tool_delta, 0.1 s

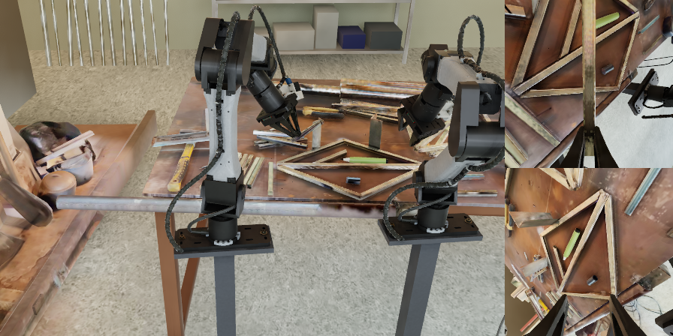R 377 564 1168, -16 87 46, 41 48 -78, 46. L 107 576 1204, 58 81 -4, 70 -53 -47, 11. Camera 710, 0 49 87, 100 0 0

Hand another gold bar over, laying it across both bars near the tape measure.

R458420489539493483501 L534561524482501497489
